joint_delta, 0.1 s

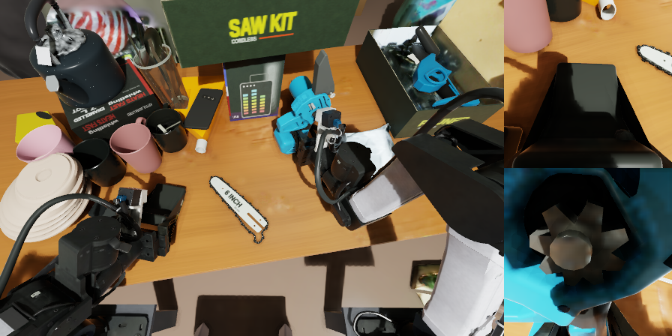R joints 21 123 36 81 1 5, 447 -128 82, 93 35 -10, 34 -94 -9, 39. L joints -27 44 2 1 -10 -13, 222 223 32, 75 -17 -64, -18 -98 6, 80. Camera 62 -3 556, 49 1 -87, 1 -100 -1

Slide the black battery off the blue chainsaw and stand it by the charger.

R492514508506489504461 L499526499509457487466
